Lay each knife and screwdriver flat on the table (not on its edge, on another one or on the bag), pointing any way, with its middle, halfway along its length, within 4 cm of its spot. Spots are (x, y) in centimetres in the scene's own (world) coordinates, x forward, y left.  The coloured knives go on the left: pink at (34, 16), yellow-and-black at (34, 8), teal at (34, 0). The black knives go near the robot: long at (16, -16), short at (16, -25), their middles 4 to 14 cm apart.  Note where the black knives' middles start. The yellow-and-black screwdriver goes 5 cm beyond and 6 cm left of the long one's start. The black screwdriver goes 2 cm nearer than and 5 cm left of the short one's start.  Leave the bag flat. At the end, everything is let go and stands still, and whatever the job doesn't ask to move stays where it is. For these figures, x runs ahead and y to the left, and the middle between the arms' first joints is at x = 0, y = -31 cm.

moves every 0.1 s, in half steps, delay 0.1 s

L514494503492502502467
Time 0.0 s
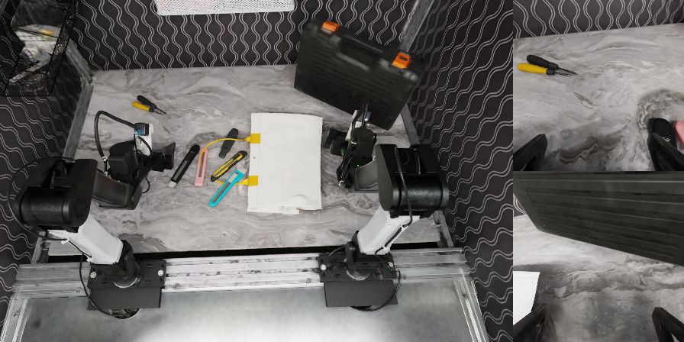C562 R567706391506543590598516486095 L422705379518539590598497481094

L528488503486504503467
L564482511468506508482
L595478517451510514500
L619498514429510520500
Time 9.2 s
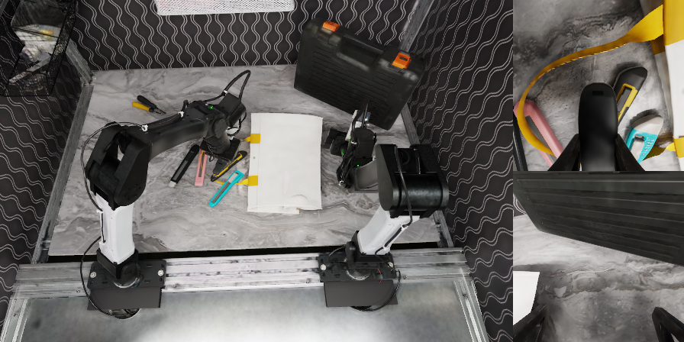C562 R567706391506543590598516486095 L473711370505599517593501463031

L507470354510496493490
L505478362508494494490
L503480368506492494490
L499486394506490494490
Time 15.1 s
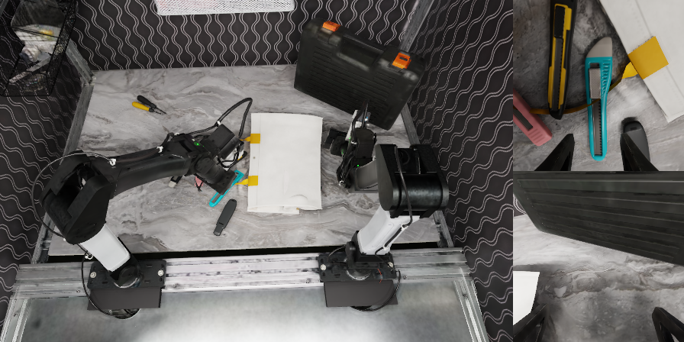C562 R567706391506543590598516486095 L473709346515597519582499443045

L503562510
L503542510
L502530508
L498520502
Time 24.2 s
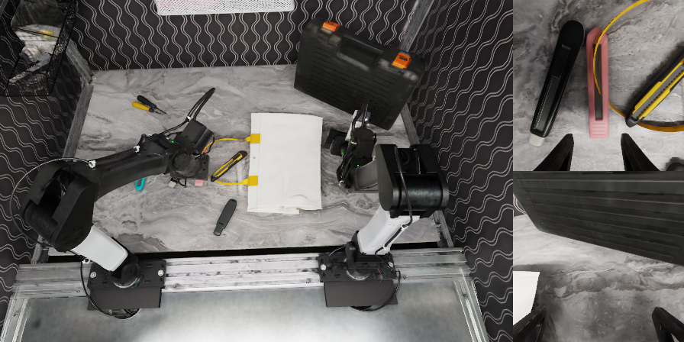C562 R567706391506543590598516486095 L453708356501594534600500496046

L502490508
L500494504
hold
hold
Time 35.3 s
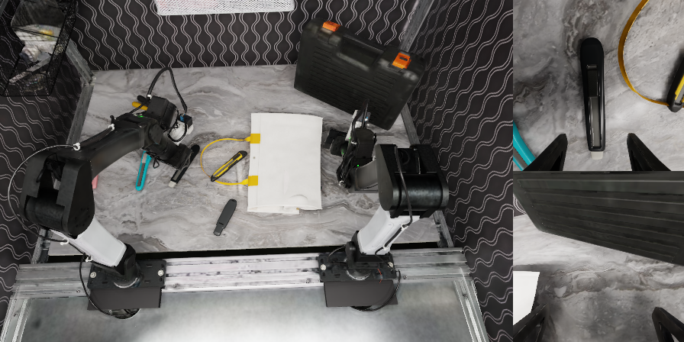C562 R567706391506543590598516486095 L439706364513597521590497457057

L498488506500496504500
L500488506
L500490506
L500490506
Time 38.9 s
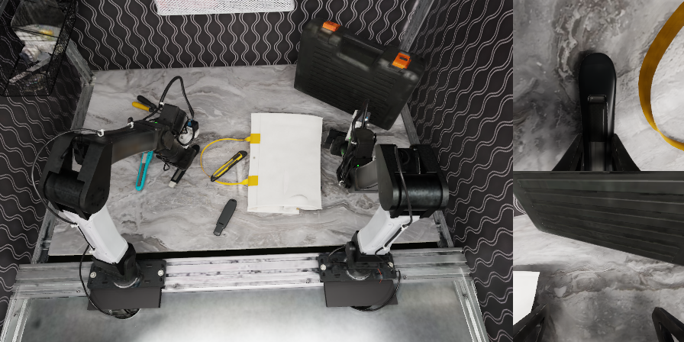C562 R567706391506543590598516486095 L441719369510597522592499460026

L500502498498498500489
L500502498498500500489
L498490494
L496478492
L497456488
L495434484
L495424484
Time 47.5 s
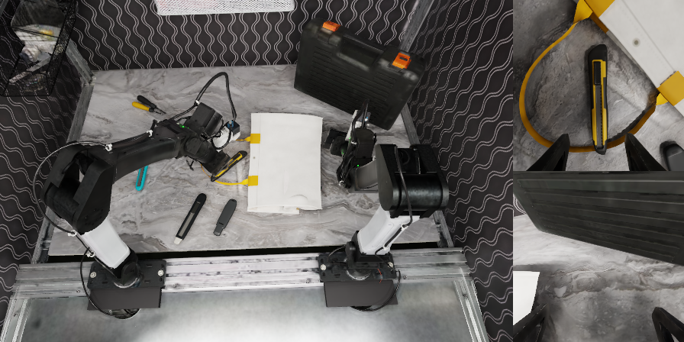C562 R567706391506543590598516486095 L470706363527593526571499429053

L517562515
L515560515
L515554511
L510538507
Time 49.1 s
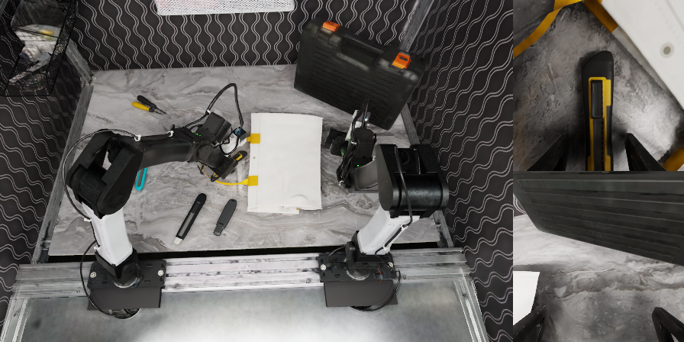C562 R567706391506543590598516486095 L474720367527593526572499430053

hold
L500500498500500500460
L500500498500500500460
L500500498500500500475
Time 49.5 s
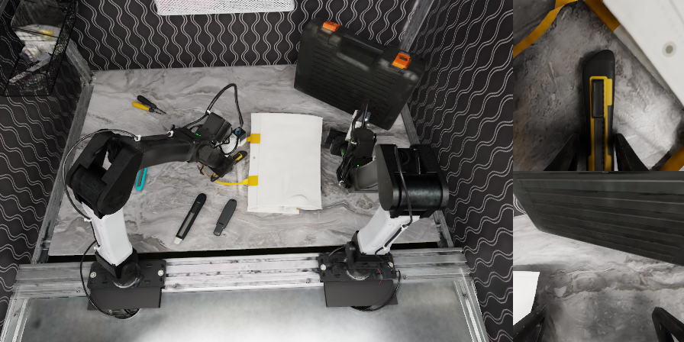C562 R567706391506543590598516486095 L474720367526593526572499431035

L500498500500502500488
L500498500500502500488
L500498500500502500488
L496486496
L492474492
L487454485
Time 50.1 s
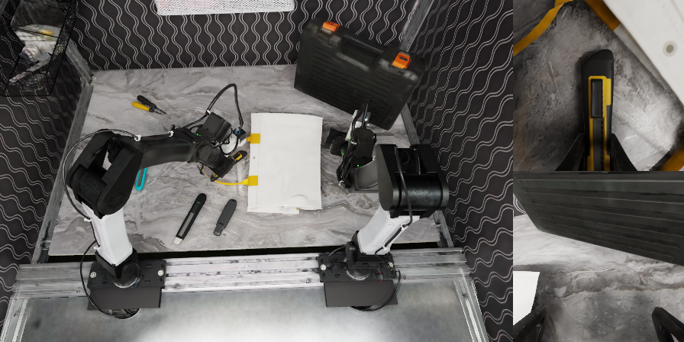C562 R567706391506543590598516486095 L474720366526593526572499431023

L481432479
L483426485
L485428489
L490452495
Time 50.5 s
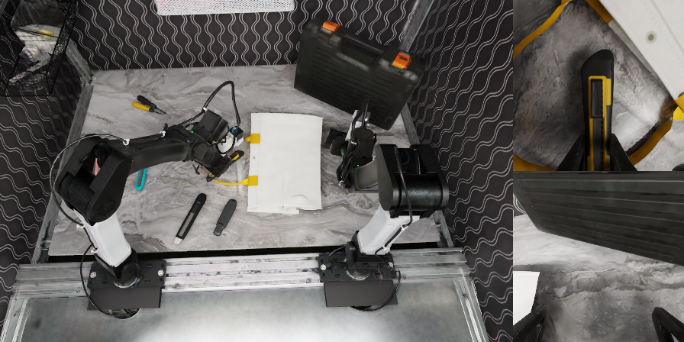C562 R567706391506543590598516486095 L472714364525594525572499431023

L496468500
L500474506
L502472508506502496490
L503472510508502496490
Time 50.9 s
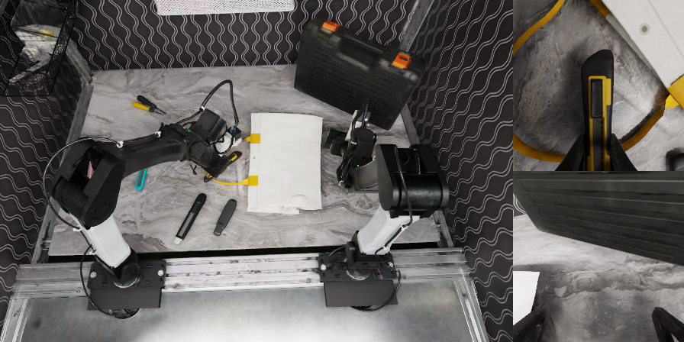C562 R567706391506543590598516486095 L470712361524594523572498431023

L503472512508502496490
L503474512508500496490
L503478510506500496490
L504486508
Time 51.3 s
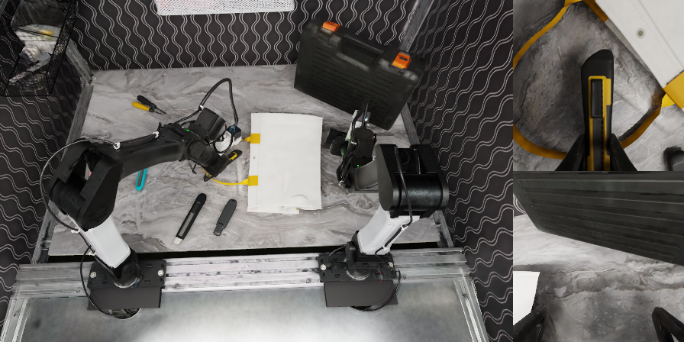C562 R567706391506543590598516486095 L470710362525594525572499430023

L504490508
L502494506
L502496504
hold
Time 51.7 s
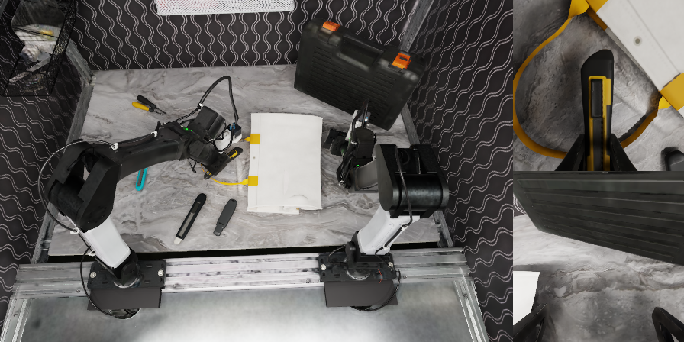C562 R567706391506543590598516486095 L471709362526593526571499430023

hold
L486494501500496500490
L472488503500490500490
L432484501500478500490
L398486497498468500490
L360500489496456502490
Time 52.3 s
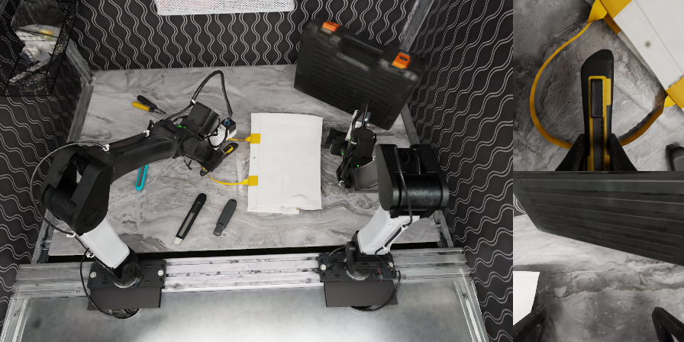C562 R567706391506543590598516486095 L468706364527592529574500433023

L343514486492450504490
L339522482490448503490
L343522484492448502490
L345522482492448502490
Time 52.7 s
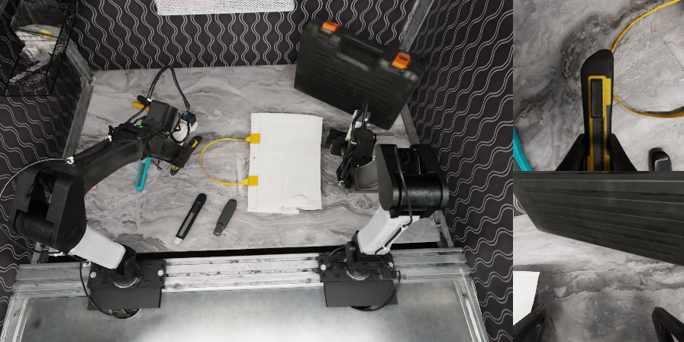C562 R567706391506543590598516486095 L440703365517592536590500457023

L347520482492450500490
L349520482492450500490
L351522482492452500490
L365522481492458500490
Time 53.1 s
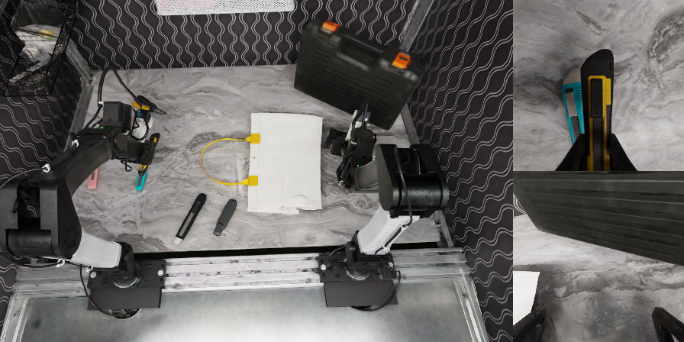C562 R567706391506543590598516486095 L416702366506592540599500483023

L377522482492462498490
L409530485492472498490
L432538493494478496490
L466560498496490496490
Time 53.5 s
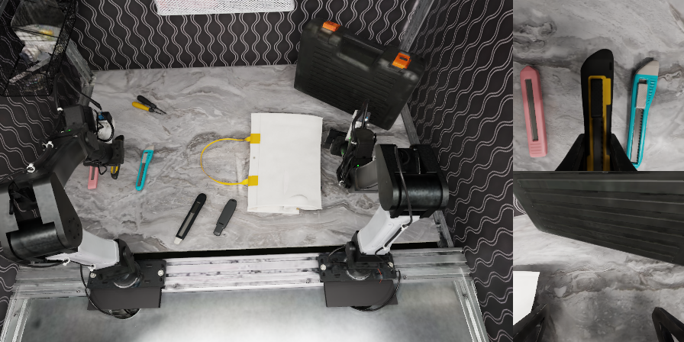C562 R567706391506543590598516486095 L392703363495592538599501511023

L484576505
L498586502
L506590498
L506568500
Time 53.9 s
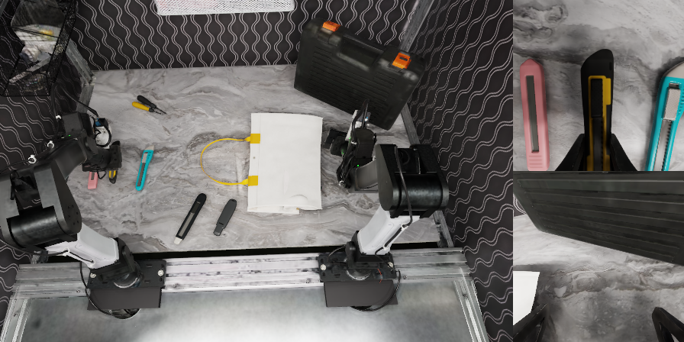C562 R567706391506543590598516486095 L388712363494593537599501515023

L504550504
L506534502
L506530498
L508530492496500496490
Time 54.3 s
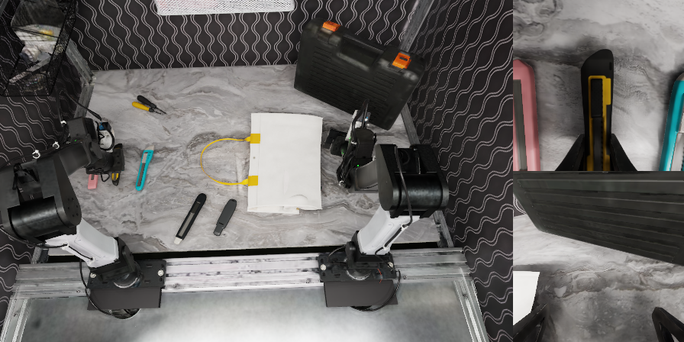C562 R567706391506543590598516486095 L387716365493592539599502515023

L511530489494500494490
L511532487492500494490
L511532487492500494490
L511528487494500494516
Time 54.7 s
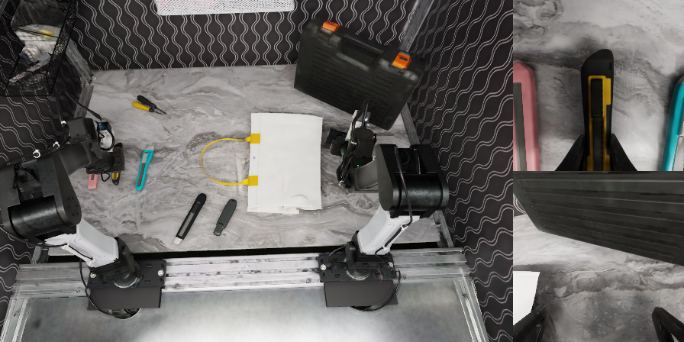C562 R567706391506543590598516486095 L387716365493592539599502515023

L508516492496500496516
L504504498500500498512
hold
hold
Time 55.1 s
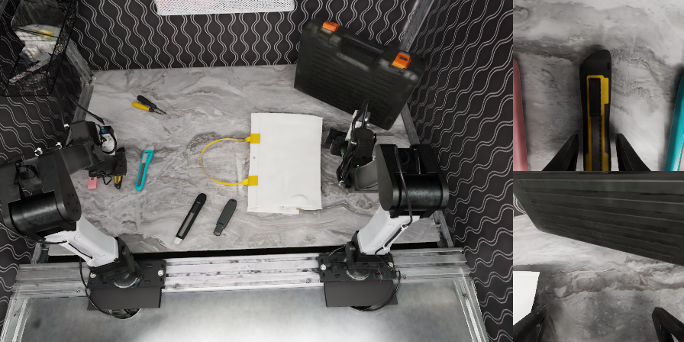C562 R567706391506543590598516486095 L388719363495593537599500514037

hold
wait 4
L500482498
L500462498
L502434502
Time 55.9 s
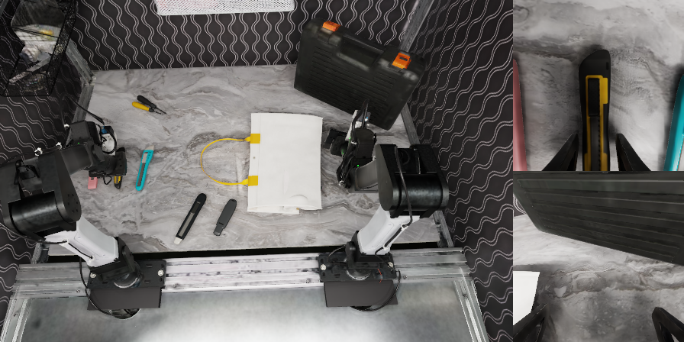C562 R567706391506543590598516486095 L389719363495593537599500514037

L501404510
L518400535510490503492
L538416544508480502492
L558448573508464500495
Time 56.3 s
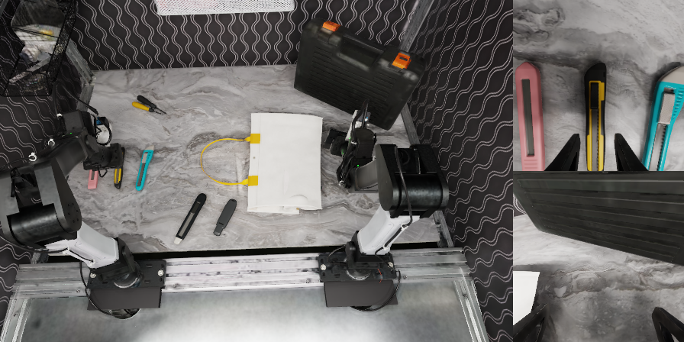C562 R567706391506543590598516486095 L390709366495592538599499516032

L563468599510450503500
L545482630512436505500
L531488646514428507500
L504484654518422509500
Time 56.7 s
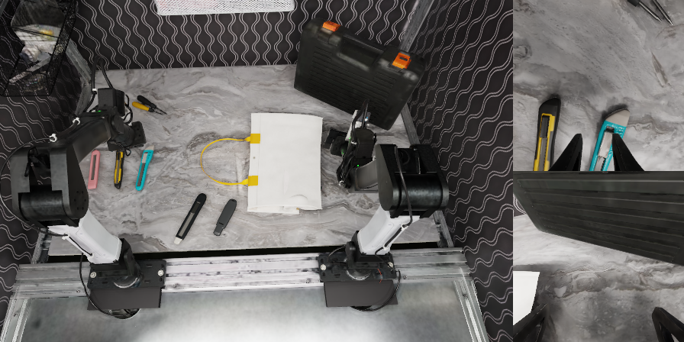C562 R567706391506543590598516486095 L404706383490591539595497532030

L490480656519422511500
L476484651517422513500
L469490645515424515500
L464496616509432514500
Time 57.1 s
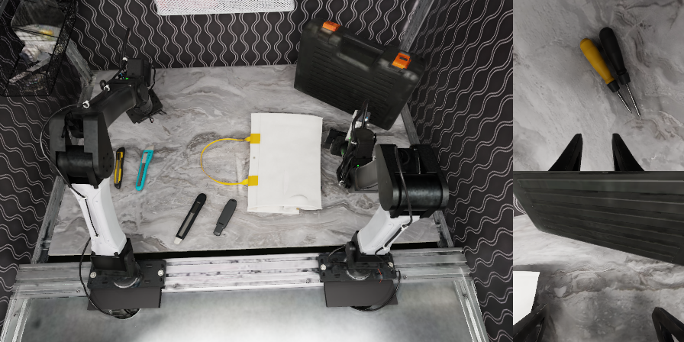C562 R567706391506543590598516486095 L406706412474587541578494562030

L463500588505440514500
L466500544499456514500
L471498519495466514500
L478498491491478512500
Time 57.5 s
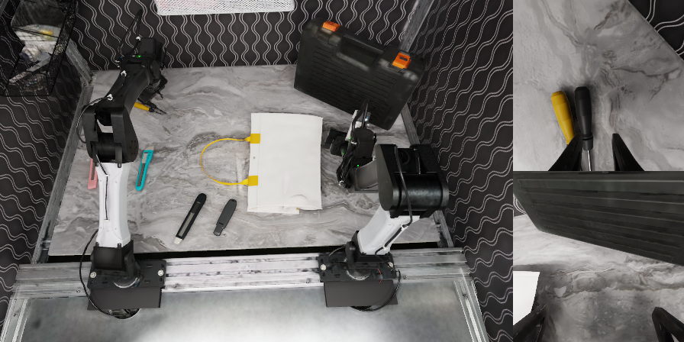C562 R567706391506543590598516486095 L403707431462584539560490579030

L483496485491486512500
L487498477489492511500
L489496485493496512500
L490494492495496510500
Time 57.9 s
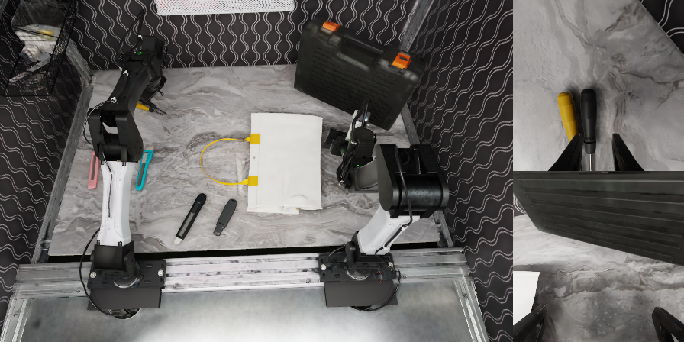C562 R567706391506543590598516486095 L401707431459584535555492583030

L490494492497498510500
L494494494498498508500
L496496496498500506500
L498498498
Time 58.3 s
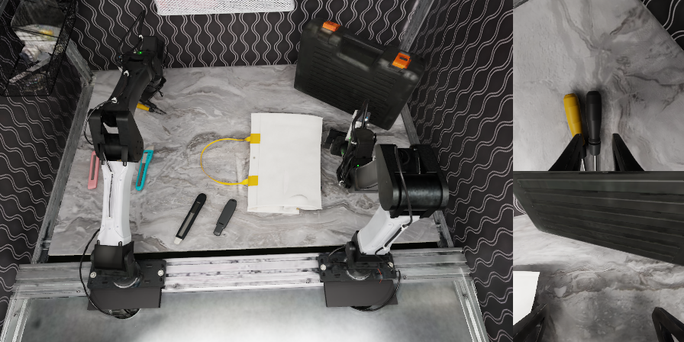C562 R567706391506543590598516486095 L400707430456583533554495584030

hold
hold
hold
hold
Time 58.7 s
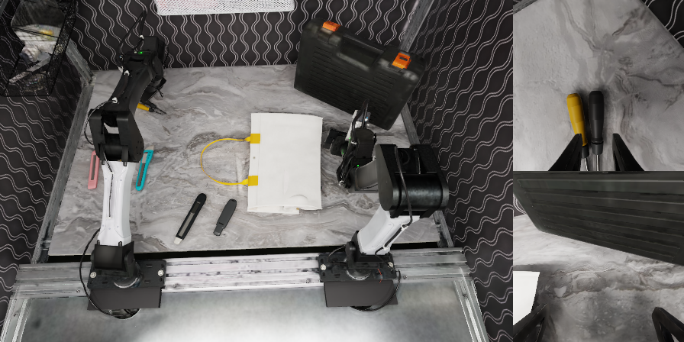C562 R567706391506543590598516486095 L400707429455583533554496584030

hold
hold
hold
hold
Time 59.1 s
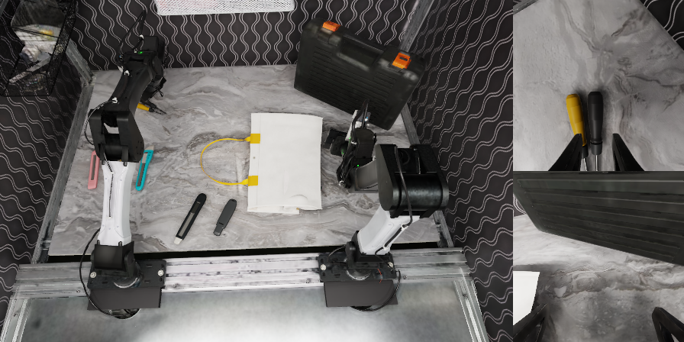C562 R567706391506543590598516486095 L400707430455583533554496584030

hold
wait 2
L487508511505500488500
L473516523509500476500
L464522534516500465500
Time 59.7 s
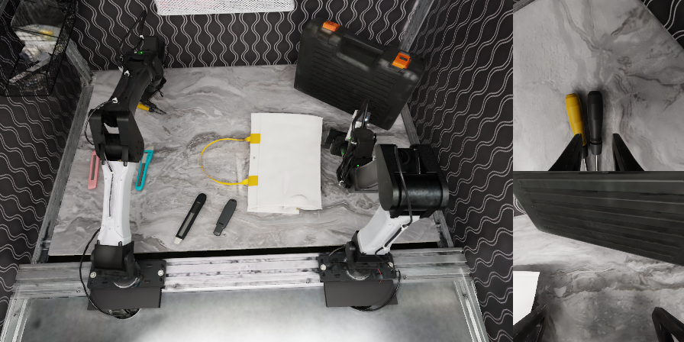C562 R567706391506543590598516486095 L400707430455583533554496584030

L450528542518500457500
L462528536514502465500
L487528527509504474500
L511516521507506484500
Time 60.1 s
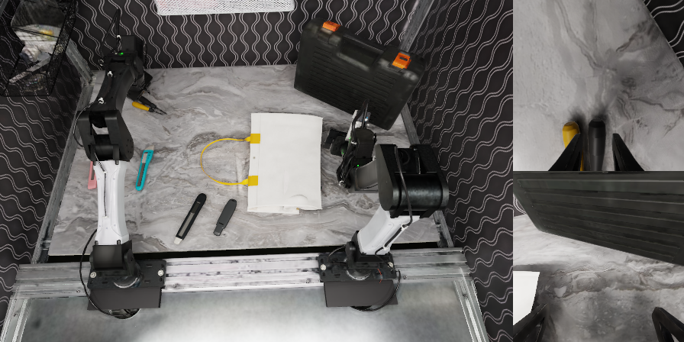C562 R567706391506543590598516486095 L391710434467587537550483585030

L523502517507508488500
L521494515506506492500
L517494513506504494500
L513494513506504494500
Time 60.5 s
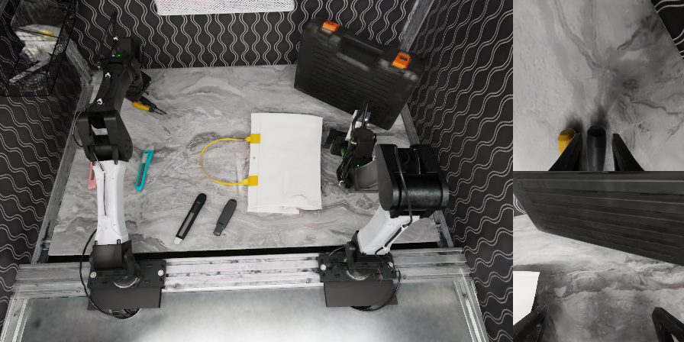C562 R567706391506543590598516486095 L391712435472588538550480584030

L513496511504504494500
L512496509504502496500
L508496506
L504498502
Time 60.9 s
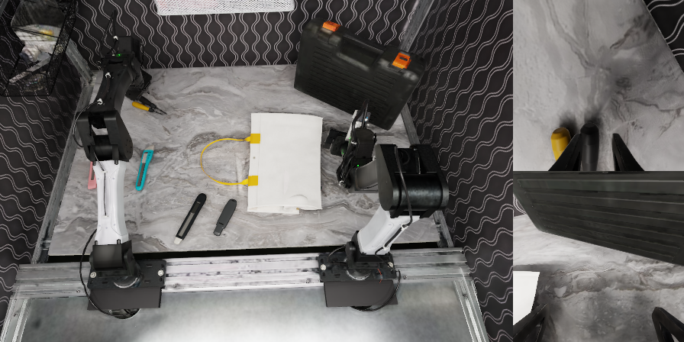C562 R567706391506543590598516486095 L392712436474588540550477583030

hold
hold
L496502498
L496502496
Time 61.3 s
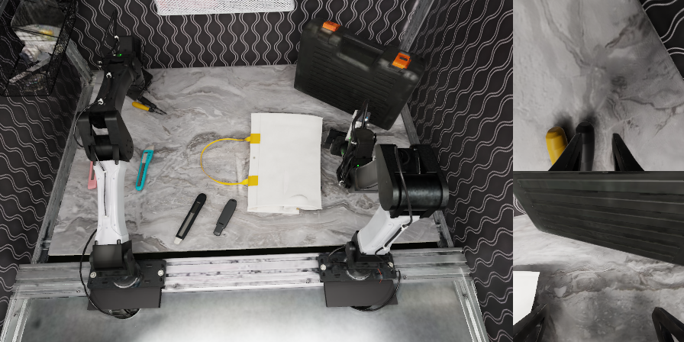C562 R567706391506543590598516486095 L393711437474588541551476583030

L498502496
L498502496
hold
L498496498
L498494500
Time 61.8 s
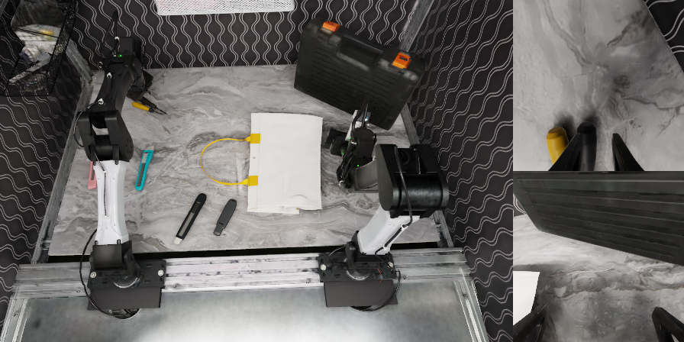C562 R567706391506543590598516486095 L393712436475588540551477583030

L498494500
L498494500
L498494500
L500494500
L500494500
L498494500
L498494500
L500504498498500500500
L500514498
L498522496496500500500
L498532494494500500500
L500532496494500500500
L500536496494500500500
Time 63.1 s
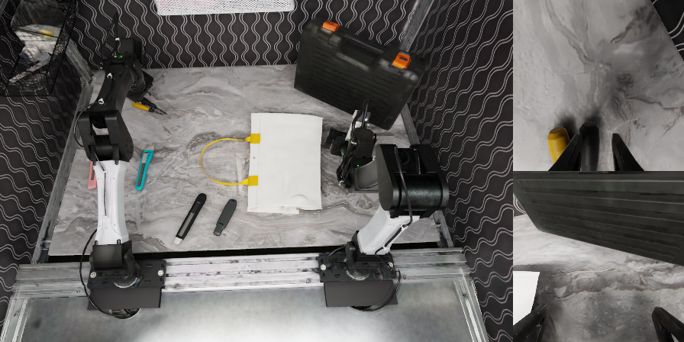C562 R567706391506543590598516486095 L393714436475588539551478583030

L500534496494500500500
L500534496494500500500
L500534496494500500500
L500534496494500500500
L500534496494500500500
L500532496494500500500
L500524498
L500510500
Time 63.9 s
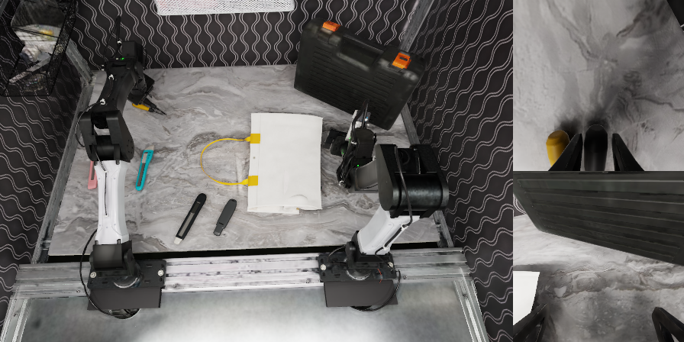C562 R567706391506543590598516486095 L393718435475589537551480584030

L500496502500500500480
L500490504502500500480
L500490502502500500489
L500494500500500500489
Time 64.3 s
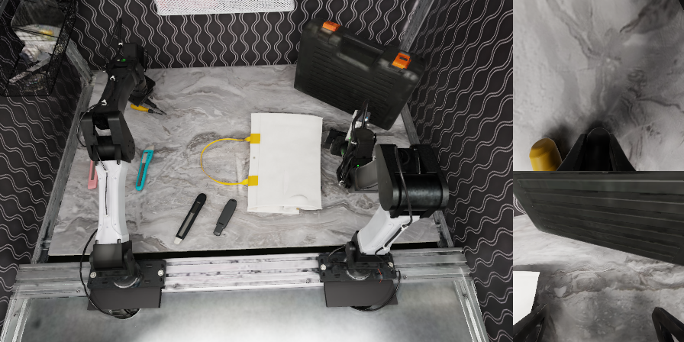C562 R567706391506543590598516486095 L393719435475590536551480584021

L500494500500500500489
L504482494
L507472490
L513452481
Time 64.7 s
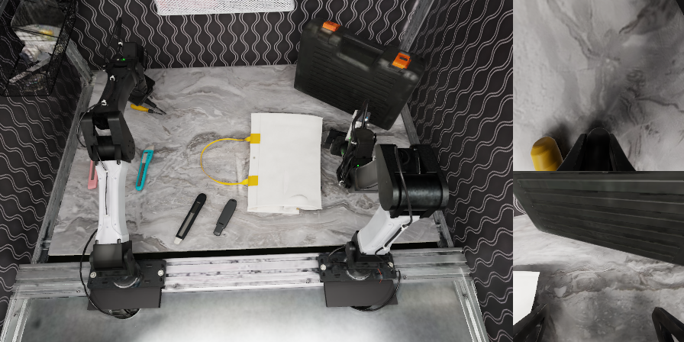C562 R567706391506543590598516486095 L393718435475590536551480584021

L517428473
L519414473
L519408481508500500490
L513422489508500502490
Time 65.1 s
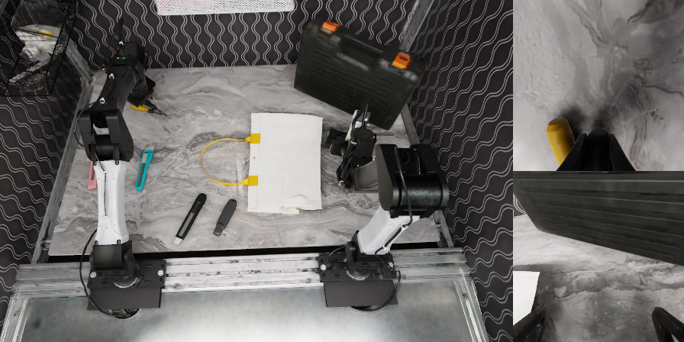C562 R567706391506543590598516486095 L395715431475591533551483584021

L504446492506500502490
L500464494
L500468494
L500468494
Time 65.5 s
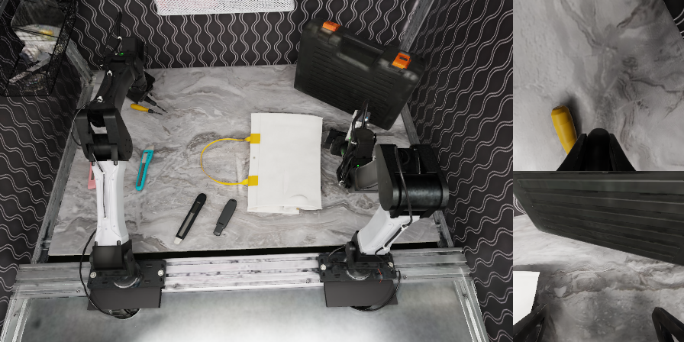C562 R567706391506543590598516486095 L396711431476590535551481584021

L500468494
L500468496
L500470500
L500480502
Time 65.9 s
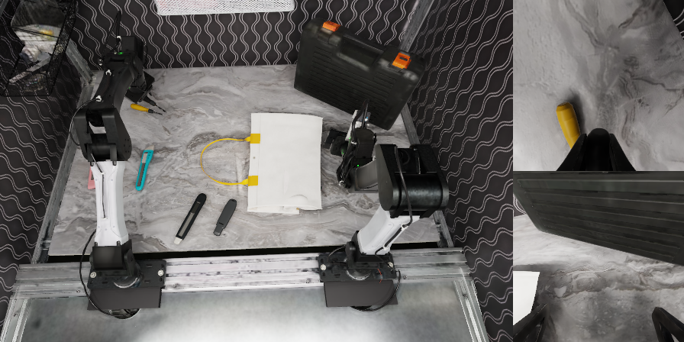C562 R567706391506543590598516486095 L396709430475590535551481584021

L500494502
L500506500
L500510500
L500510500
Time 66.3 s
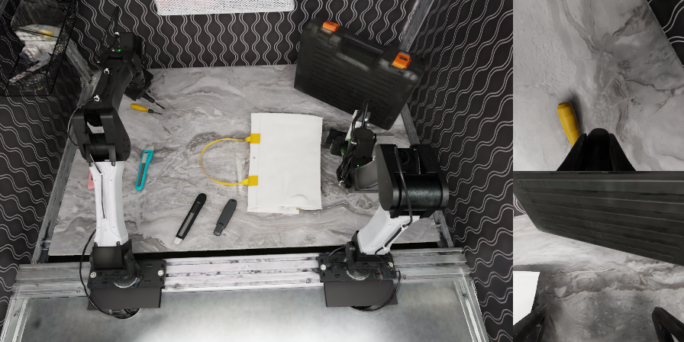C562 R567706391506543590598516486095 L396706430474589537551480584021

L500508500
L500508502
L500508502
L500508502
L500506502
L500506502
L500506502
L500506502
L500506502
L500506502
L500508500
L500510498
L500508498
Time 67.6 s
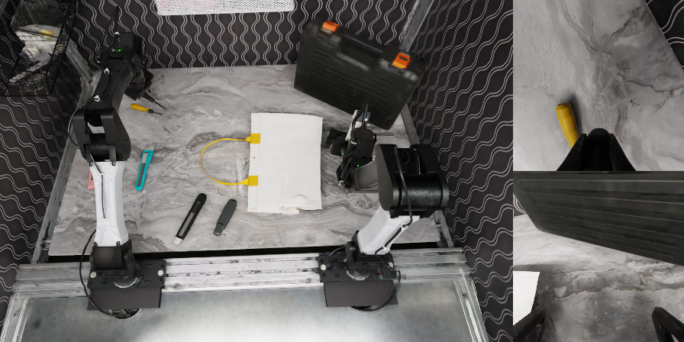C562 R567706391506543590598516486095 L396706431474589537551480584021

L500504498
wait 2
L513496489
L527488479498500502490
L565482451494500504490
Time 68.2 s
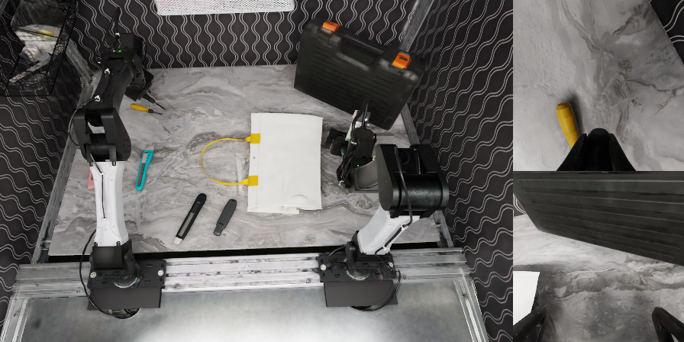C562 R567706391506543590598516486095 L396706430474589537551480584021

L597456435496500506490
L624432420502500508490
L634424417506498508490
L631436409504496508490
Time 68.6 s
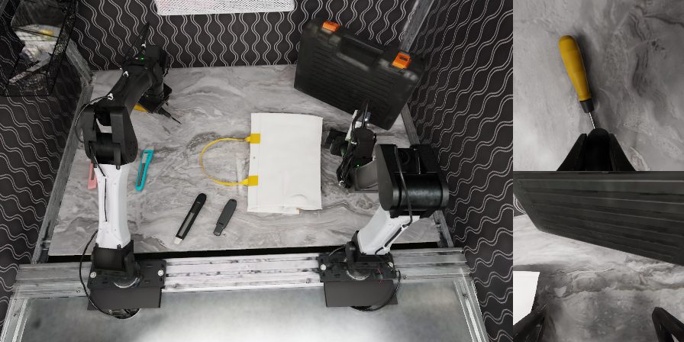C562 R567706391506543590598516486095 L410712419473593527553491584021

L623452406499492510490
L613466400495490510490
L607470395491490512490
L585474404493488510490
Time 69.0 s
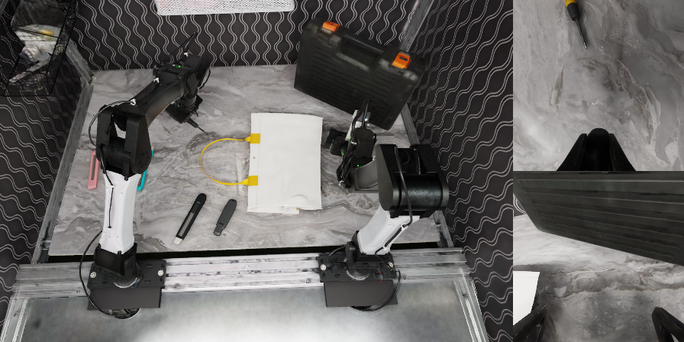C562 R567706391506543590598516486095 L438707404470592526557495582021

L564474417495488510490
L529502443498488508490
L502528462500488506490
L483546477500490506490
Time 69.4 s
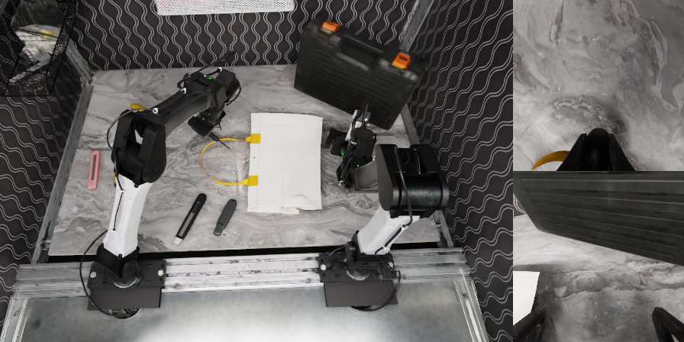C562 R567706391506543590598516486095 L453709393467592522556500583021

L485552489502494504490
L490536501504496500490
L492528504
L492518502
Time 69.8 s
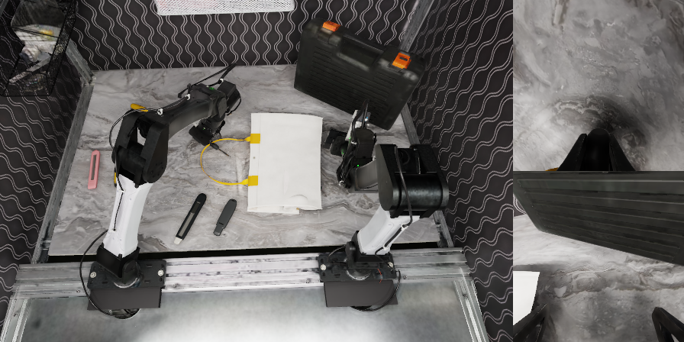C562 R567706391506543590598516486095 L452716391466592521554500584021

L488514495
L486510493
L486508491
L486506491
